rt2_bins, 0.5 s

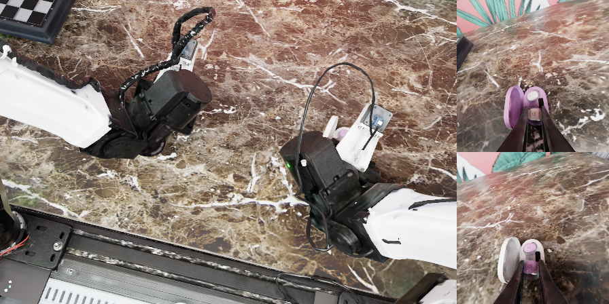R 251 -175 34, 81 -9 -58, -24 -96 -18, 19. L 301 112 33, 81 5 -58, -8 -98 -19, 19. Camera -94 -70 700, 40 10 -91, 23 -97 0

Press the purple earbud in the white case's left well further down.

0 127 127 129 128 129 128 161 128 126 129 128 128 128 162
